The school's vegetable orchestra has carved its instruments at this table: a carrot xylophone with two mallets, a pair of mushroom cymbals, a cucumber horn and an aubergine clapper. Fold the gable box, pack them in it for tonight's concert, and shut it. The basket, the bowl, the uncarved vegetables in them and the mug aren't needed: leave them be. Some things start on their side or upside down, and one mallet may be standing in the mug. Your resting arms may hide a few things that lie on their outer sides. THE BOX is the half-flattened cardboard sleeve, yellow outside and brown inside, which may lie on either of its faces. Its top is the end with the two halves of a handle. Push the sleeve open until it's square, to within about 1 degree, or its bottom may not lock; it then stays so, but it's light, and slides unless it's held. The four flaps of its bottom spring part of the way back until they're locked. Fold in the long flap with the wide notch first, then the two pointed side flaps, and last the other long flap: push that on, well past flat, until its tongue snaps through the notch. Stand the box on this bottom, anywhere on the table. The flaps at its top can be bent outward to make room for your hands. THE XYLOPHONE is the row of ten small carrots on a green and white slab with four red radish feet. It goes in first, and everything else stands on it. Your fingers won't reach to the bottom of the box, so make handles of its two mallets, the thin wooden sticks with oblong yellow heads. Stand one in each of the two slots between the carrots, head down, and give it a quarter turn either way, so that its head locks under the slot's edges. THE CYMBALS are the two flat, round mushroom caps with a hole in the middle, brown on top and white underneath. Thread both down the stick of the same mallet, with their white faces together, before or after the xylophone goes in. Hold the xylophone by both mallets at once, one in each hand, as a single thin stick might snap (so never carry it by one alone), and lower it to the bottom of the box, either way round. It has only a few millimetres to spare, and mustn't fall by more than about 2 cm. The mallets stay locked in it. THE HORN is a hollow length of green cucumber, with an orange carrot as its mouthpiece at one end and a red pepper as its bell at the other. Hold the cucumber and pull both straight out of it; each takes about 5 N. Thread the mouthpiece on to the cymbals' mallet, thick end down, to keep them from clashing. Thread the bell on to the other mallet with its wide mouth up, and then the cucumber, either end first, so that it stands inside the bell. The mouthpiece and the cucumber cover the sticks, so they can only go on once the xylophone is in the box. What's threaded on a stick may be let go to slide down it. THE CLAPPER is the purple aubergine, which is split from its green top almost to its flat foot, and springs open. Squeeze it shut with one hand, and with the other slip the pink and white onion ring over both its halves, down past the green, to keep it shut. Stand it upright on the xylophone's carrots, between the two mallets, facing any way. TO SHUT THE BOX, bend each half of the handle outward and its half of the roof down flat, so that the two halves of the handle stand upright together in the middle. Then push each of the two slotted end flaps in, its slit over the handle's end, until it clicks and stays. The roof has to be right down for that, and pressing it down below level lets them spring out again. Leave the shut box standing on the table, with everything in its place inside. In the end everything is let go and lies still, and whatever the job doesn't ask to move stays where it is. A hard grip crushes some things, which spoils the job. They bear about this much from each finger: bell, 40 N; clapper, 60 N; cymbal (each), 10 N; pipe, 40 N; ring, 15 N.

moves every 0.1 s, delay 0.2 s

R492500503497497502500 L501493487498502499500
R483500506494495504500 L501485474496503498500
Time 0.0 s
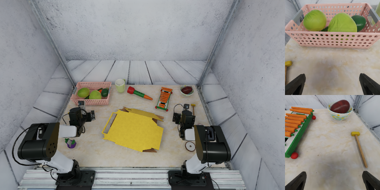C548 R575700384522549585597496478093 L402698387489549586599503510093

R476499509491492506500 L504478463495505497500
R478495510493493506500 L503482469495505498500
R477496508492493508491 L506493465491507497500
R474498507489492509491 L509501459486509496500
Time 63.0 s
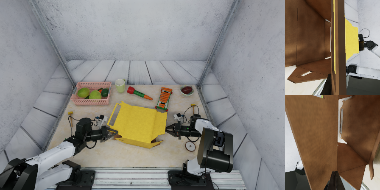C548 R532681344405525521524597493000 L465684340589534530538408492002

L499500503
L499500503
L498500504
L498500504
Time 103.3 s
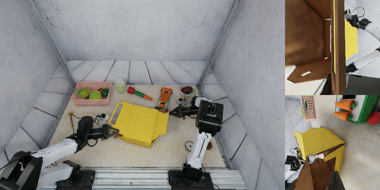C548 R548696382413546515546589493000 L467684342590534527537408491002

L499501502
L499501502
L499501502
L499501502
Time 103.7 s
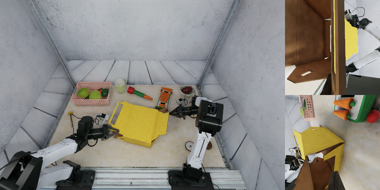C548 R548697381413547514546588493000 L467684342590534527537408491002

L499501502
L499501502
L499501502
L499501502
L499501502
L499501502
R496493496500496493500 L499501502
R493487491501491487500 L499501502
R491480487503487481500 L499501502
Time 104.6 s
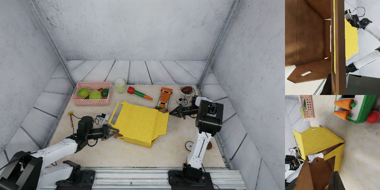C548 R548697381413548514547588493000 L467684342590534527537408491002

R488473483505485478500 L499501502
R489471484506485477500 L499501502
R491474487505485476500 L499502502
R492480494505486476500 L499502502
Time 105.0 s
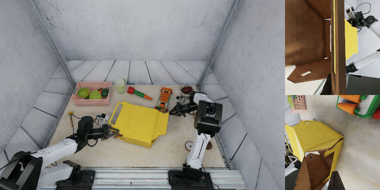C548 R545691379423563504563577503000 L467684342590534527537408491002

R491484499504486476500 L499501502
R490487507505487475500 L499501502
R489489514506487475500 L499501502
R489496522506488475500 L499501502
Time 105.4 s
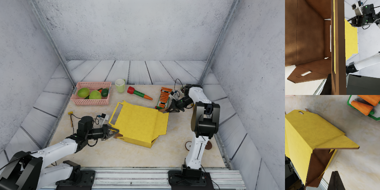C548 R542686380439579498578560518000 L467684342590534527537408491002

R489504528504490476500 L499501502
R489508531505492476500 L499501502
R489506533506493476500 L499501502
R494504520504496482500 L499501502
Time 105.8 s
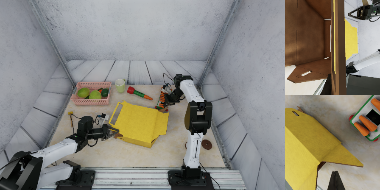C548 R537684390459591499585539536000 L467684342590534527537408491002

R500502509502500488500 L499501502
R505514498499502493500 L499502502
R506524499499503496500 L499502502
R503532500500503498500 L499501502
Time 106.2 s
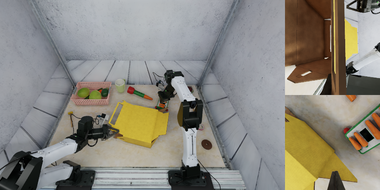C548 R534685395472596501587525543000 L467684342590534527537408491002

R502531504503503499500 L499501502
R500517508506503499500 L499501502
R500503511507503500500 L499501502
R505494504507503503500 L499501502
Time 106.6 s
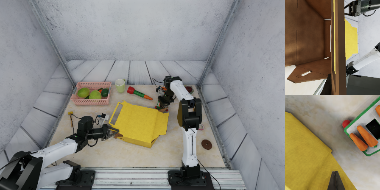C548 R535698392474596494587526541000 L467684342590534527537408491002

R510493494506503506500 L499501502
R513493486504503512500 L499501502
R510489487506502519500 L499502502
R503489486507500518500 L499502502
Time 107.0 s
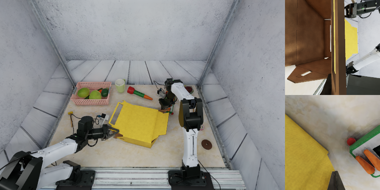C548 R539700390471596495588528538000 L467684342590534527537408491002

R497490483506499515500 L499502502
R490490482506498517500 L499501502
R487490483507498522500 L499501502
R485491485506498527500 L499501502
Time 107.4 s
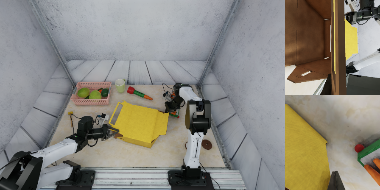C548 R542700383458591496584540537000 L467684341590534527537408491002

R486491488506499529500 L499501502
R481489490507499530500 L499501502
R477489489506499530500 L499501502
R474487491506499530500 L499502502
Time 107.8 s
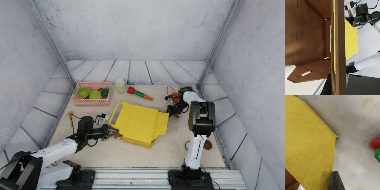C548 R540702377438578497572559536000 L467684341590534527537408491002

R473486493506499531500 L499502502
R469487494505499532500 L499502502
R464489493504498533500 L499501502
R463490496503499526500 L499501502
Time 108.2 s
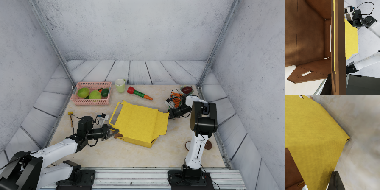C548 R536701374421562499557573538000 L467684342590533528537408490002

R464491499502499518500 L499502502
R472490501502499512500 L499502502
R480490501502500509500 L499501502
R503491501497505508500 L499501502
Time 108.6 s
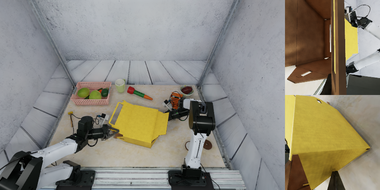C548 R528701373413549498544581540000 L467684342590533528537408490002

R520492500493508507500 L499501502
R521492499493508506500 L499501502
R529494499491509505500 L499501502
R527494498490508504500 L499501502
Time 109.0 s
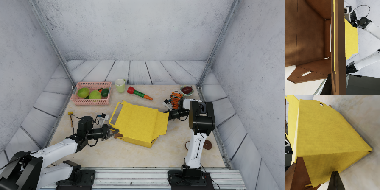C548 R533701374411546502544583534000 L467684342590533528537408490002

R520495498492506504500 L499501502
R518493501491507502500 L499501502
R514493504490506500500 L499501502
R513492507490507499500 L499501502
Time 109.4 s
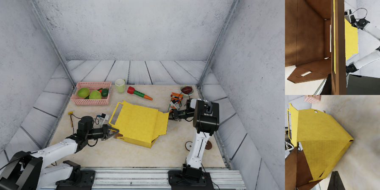C548 R541700375411545506545586524000 L467684342590533528537408490002

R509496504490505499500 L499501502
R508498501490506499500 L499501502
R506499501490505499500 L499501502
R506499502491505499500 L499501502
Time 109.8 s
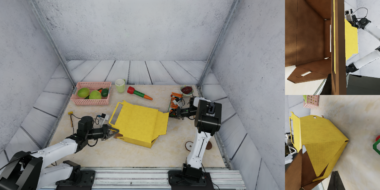C548 R545697378412546509547586518000 L467684342590533528537408490002

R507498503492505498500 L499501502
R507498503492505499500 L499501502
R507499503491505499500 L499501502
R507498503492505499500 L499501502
